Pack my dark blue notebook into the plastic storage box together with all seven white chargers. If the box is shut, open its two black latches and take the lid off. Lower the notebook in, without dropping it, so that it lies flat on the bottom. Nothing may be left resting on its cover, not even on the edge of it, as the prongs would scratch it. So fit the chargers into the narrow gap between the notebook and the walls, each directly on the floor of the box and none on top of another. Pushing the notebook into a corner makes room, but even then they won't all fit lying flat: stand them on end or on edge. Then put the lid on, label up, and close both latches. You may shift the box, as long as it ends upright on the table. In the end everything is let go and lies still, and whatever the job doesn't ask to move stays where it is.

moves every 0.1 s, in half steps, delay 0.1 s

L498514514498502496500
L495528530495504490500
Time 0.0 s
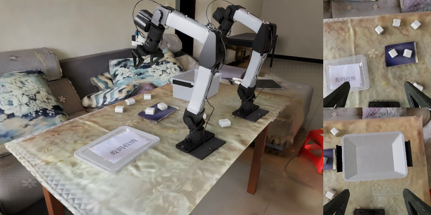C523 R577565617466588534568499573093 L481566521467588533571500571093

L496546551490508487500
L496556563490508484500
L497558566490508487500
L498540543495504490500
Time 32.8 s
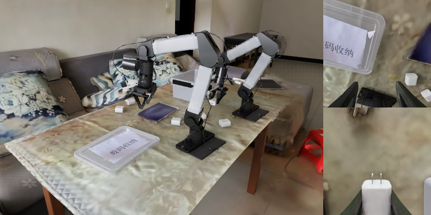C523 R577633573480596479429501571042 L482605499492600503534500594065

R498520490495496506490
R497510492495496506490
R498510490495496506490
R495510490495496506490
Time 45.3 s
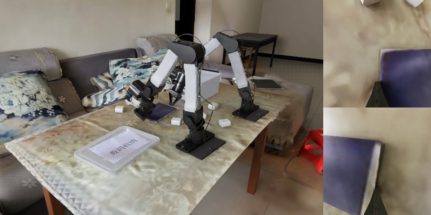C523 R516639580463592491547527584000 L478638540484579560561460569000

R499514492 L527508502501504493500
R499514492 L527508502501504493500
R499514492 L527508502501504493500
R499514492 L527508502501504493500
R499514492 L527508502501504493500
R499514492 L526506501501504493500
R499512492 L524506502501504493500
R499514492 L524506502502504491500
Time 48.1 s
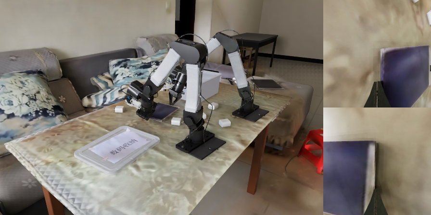C523 R516639582464593493548525584000 L482634538495576565549445568007

R501514483495498496500 L516368558566512469506
R500514482494498498500 L530380557564512465519
R501514477493496496500 L544392553563514460515
R499514473491494498500 L554402557563516460519
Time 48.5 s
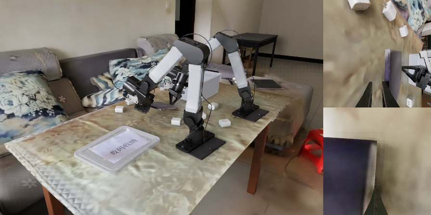C523 R516639584464593497550522584000 L482621542501559581538425554024

R497514466488494498500 L561412558560516457513
R497514466488492498500 L577430555553516450513
R499514465488492498500 L581448550545514444507
R499514465488492498500 L580466545533512439500
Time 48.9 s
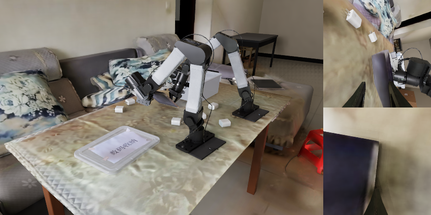C523 R516639584464593497550522584000 L487606553511525596535409520043

R499514465488492498500 L571486537520508433500
R499514465488492498500 L544510522504504440500
R499514465488492498500 L523524509493500447521
R499514465488492498500 L513524506491498461521
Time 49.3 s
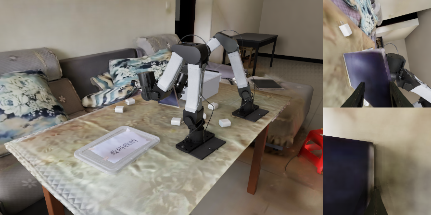C523 R516639584464593497550522584000 L496601558520509598516402506054

R499514465488492498500 L502508501495498478509
R499514465488492498500 L490492499499496492500
R499514465488492498500 L483486496
R497514466488494498500 L475478495502494501500
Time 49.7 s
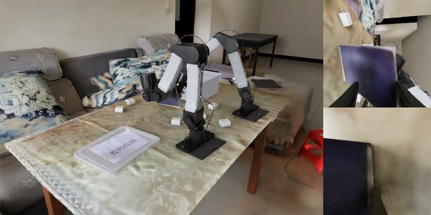C523 R516639584464593497550522584000 L498601559523509597507400507064

R499514467488494498500 L472474492502494504500
R500514466490494497500 L470468492503492508500
R500514466490494497500 L465466494505492510500
R499514467490494497500 L463464497507490514500
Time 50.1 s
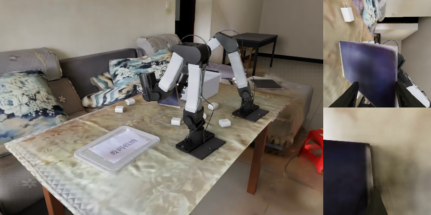C523 R516639584464593496549523584000 L500601557525510596502400509064

R500514469490494497500 L462466499505490515500
R500514469490494497500 L462464502507490516500
R500514469490494497500 L466468500507490516500
R500514469490494497500 L467474498508488515500
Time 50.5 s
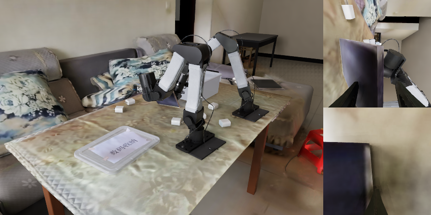C523 R516639584464593496549523584000 L500602557526510596500401511064

R500514469490494497500 L467474498508488515500
R500514469490494497500 L467476498507488514500
R501514472490494497500 L469482497502488510500
R501514472490494497500 L469482497502488510500
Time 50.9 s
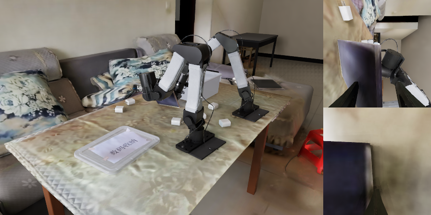C523 R516639583464593496549523584000 L499601557525510596502400509064

R501514472491494498500 L467480498504488511500
R501514472491494498500 L466476497507488514500
R502514470490494497500 L466476497507488514500
R502514470490494497500 L467478498505488512500
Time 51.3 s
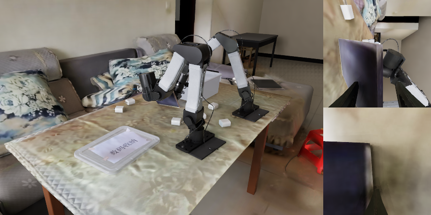C523 R516639583464593496549523584000 L500601557526510596502400510064

R502514470491494498500 L467480498505488512500
R501514472491494498500 L467480498505488512500
R501514472490494497500 L467480498505488512500
R502514470490494497500 L467480498505488512500
R501514472491494498500 L466480497505488512500
R502514473491494498500 L467482498504488511500
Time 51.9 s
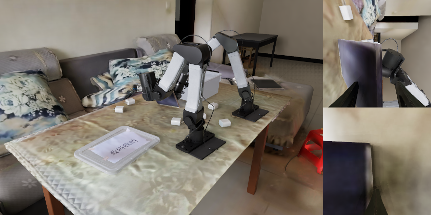C523 R515639583464593495549523584000 L499601557525509596502400509064

R502514473493494496500 L473482501502490510500
R504514474493496496500 L477482502504492511500
R504514474493496496500 L476482503504492511500
R504514474493496496500 L477482502505492510500
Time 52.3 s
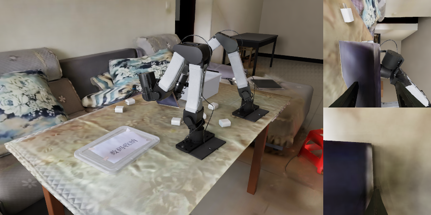C523 R515639583463593495549524584000 L498601557524510597502400509064

R504514474493496496500 L477482502505492510500
R504514474493496496500 L477484502503492508500
R504514474493496496500 L477488502500492506500
R504514474493496496500 L477488502500492506500
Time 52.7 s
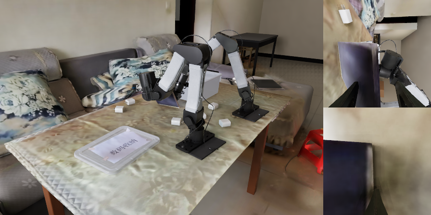C523 R515639583463593495549524584000 L498600557524509597504400508064

R504514474493496496500 L477486502502492507500
R504514474493496496500 L479484503503492508500
R504514474493496496500 L479484503503494508500
R504514474493496496500 L479484503502494507500
R504514474493496496500 L479484503502492507500
R504514474493496496500 L479484503503494508500
R504514474493496496500 L479484503503494508500
R504514474493496496500 L485490503498490512495
R504514474493496496500 L490496502494486513495
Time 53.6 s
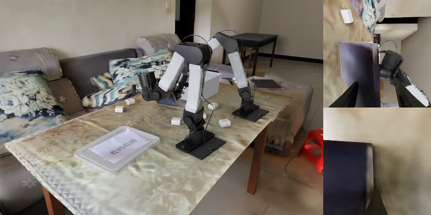C523 R515639583463593495549524584000 L498601556523510597502401510062

R504514474493496496500 L493494505486480525489
R504514474493496496500 L496494507480478536491
R504514474493496496500 L492494509474482546488
R504514474493496496500 L480492512471488552491
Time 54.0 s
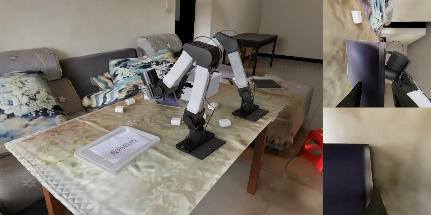C523 R515639583463593495549524584000 L502604555516525595505403525047

R504514474493496496500 L470486511469492558488
R504514474493496496500 L467482511469496561492
R505514475493496496500 L464480509469498561488
R504514474493496496500 L461478506468498559491
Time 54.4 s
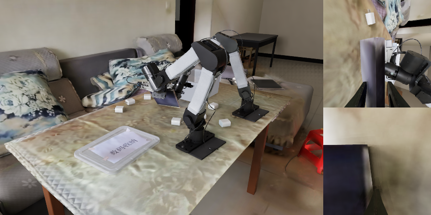C523 R515639583463593495549524584000 L502606556511547587521413545032

R505514475493496496500 L461478503469498558488
R505514475493496496500 L459476502472498555492
R508512475493496496500 L462474502479496546500
R509508477493496496500 L463474503487496536500
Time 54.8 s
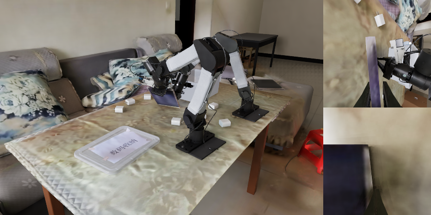C523 R515639583463593495548524584000 L501607555503564577537428558021

R525500474491496495500 L467474501495496527491
R542490470492496494500 L472474502499496520491
R562478455492496494500 L476476503501496514488
R574464445494496498500 L477476502502498513490
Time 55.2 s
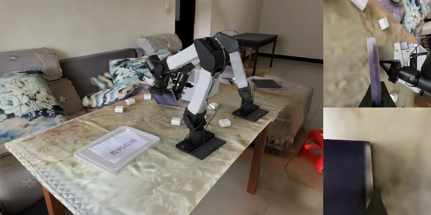C523 R519639581465593493548524584000 L500607555499566575541432560011

R554462452 L479480500502498513491
R548450457 L477480499500498513495
R546440455498502506500 L476478498498498514495
R539436457498502509500 L476478498500498516495
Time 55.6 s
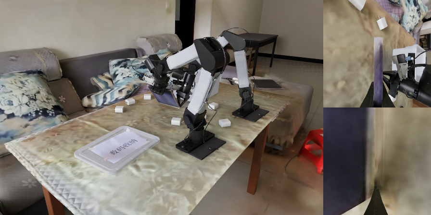C523 R531638573471595490547523585000 L500606555500565576541431560010

R535430465498504512500 L473466495501496514491
R543434468499506510500 L471454491501496514491
R546436471501508508500 L468448491501496514491
R547430469501508508500 L465430491504498517491
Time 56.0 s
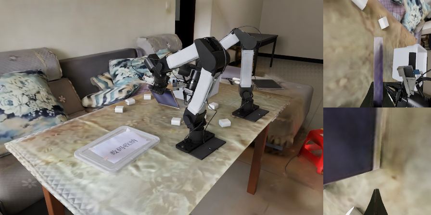C523 R538630566470595489545525586000 L500606553500568573540433562010

R556430469501508508500 L464414493507498516491
R539442478502508510500 L466412497511498518491
R519456493504508511500 L472420502513500516491
R510472503505508507500 L479434503511500515491
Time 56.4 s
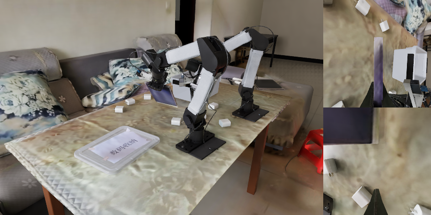C523 R544623560468594487544527585000 L497600551498569573541434563010

R508478506505508504500 L483446504509502511491
R501476508505508507500 L485450505509500511491
R498474509505508507500 L484452507509500511491
R498474509505506507500 L484454507511500509491
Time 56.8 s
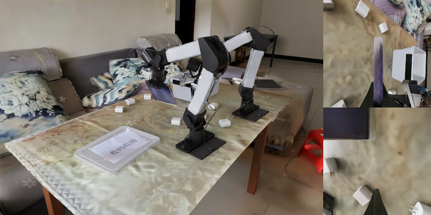C523 R545623560469594487546526585000 L496599551498569572542435563010

R497474510506506508500 L484454507511500509491
R497474510505506510500 L486454507511500509491
R497474510505506510500 L486454507509500511491
R497474510505506510500 L486454507509500511491
R495474509505506510500 L486454507509500511491
R497474510505506510500 L486454507511500509491
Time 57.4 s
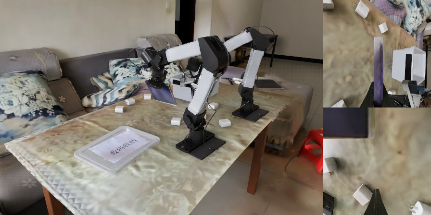C523 R545623560469594488546526585000 L496599551498569573542435563010

R496478507505504507500 L486454507509500511491
R496482507503504505500 L488462505509500508491
R496482507503504505500 L489470504508500506491
R496482507503504505500 L492472503508500506491
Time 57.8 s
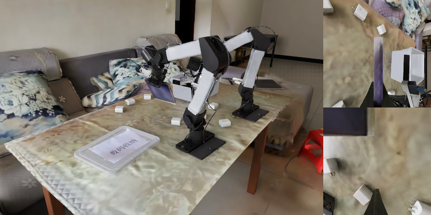C523 R545623560468594488546526585000 L496597551496568574543434562010

R496482507503504505500 L492472503508500506491
R496482507503504505500 L492472503508500506491
R496482507503504505500 L492472503508500506491
R498484506503504505500 L492472503508500506491
R496486505502502504500 L492472503508500506491
R497490503 L492476503506502505491
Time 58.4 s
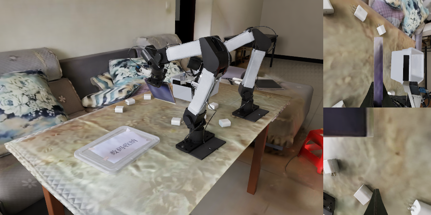C523 R545621561466594490547526584000 L495595551496567574543434562010

R496494502 L493482505505502504491
R496494502 L496490505
R496492502 L499496502
R496492502
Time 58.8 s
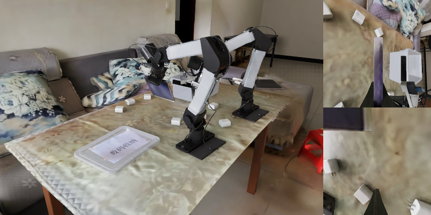C523 R545621561467594490547526584000 L495593551495565576545434560010

R496494502
R495492503
R495494503
R495492503
R495492503
R496492502
R496492502
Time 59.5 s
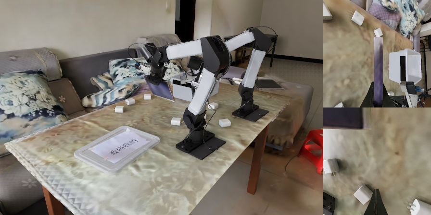C523 R545621561467594490547526584000 L494593551495565576545434560010

R495492503
R489468501503500505500
R483444501503500508500
R469400497510498513500
R459372489516496519500
R446378477526492522500
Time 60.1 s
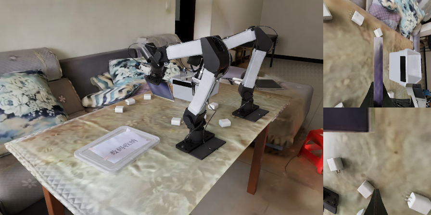C523 R544610560466594492545523586000 L494593551495565576545434560010

R438396474535492524500
R439428467539492525540
R439454464540496527540
R447484457542498528540
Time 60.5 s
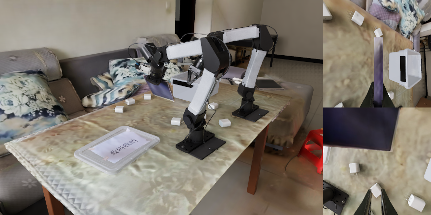C523 R535596551452588504534514593039 L494593551495565576545434560010

R451496456539500531533
R463508450537502534523
R476528448538504532507
R490546447534506531500
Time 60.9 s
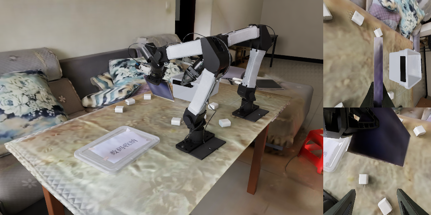C523 R527593538433573513526507596072 L494593551495565576545434560010

R498552451531508532500
R505548473525510524500
R510558479522510521500
R510566479517510523500
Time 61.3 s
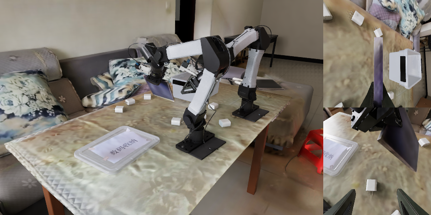C523 R527598528420558518524503597072 L494593551495565576545434560010

R516580472517508520500
R518594482517508514500
R518596492514508512500
R518594500513508509500
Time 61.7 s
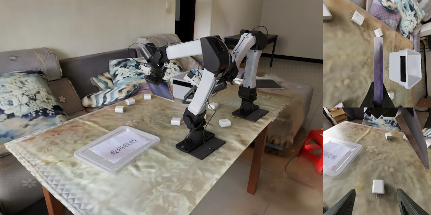C523 R528610520414546520524503597072 L494593551495565576545434560010

R516590506512506505500
R511580509510506501500
R508564512510506498500
R502552513508504497500
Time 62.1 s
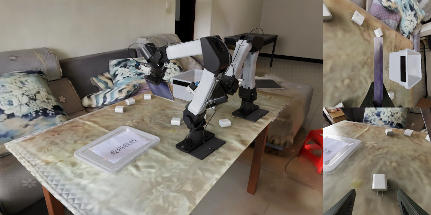C523 R529621520413543522525502597072 L494593551495565576545434560010

R497544513507504498500
R497540516507502498500
R496540517508502497500
R496538517510502495500
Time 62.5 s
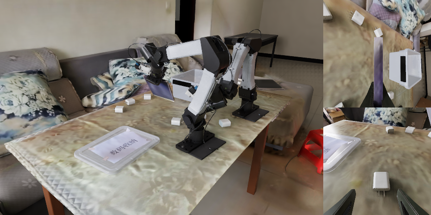C523 R528624519412542521525504597072 L494593551495565576545434560010

R493538520511502493500
R494534519510502495500
R494530516508500494500
R494530513508500494500
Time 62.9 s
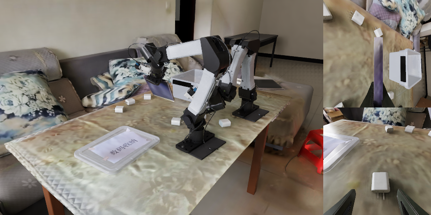C523 R527626520412542523527503596072 L494593551495565576545434560010

R495524512507498495500
R498518509505498497500
R501518508507498495500
R502520510507498495500
